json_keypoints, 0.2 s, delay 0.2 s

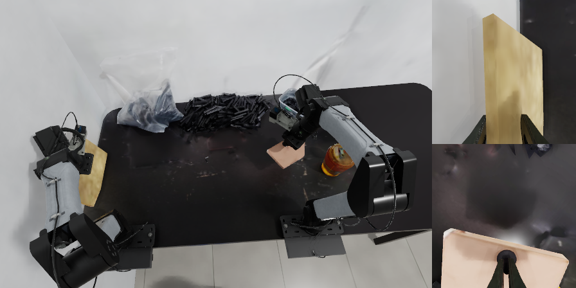R 263 -260 129, 17 18 -97, 69 -73 -1, 7. L 226 455 139, 45 35 -82, -1 -92 -40, 35. Camera -166 12 858, 51 -3 -86, -6 -100 -1
{"right": {"points": [241.8, -281.3, 245.0, 253.4, -250.3, 128.9, 271.9, -269.9, 128.6]}, "left": {"points": [171.8, 412.3, 237.7, 225.7, 429.6, 128.4, 226.0, 479.8, 150.2]}}

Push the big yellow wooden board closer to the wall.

{"right": {"points": [235.7, -259.1, 242.7, 253.5, -224.8, 128.7, 268.1, -238.5, 128.6]}, "left": {"points": [172.0, 412.3, 249.1, 225.7, 429.4, 139.6, 225.8, 480.0, 161.4]}}
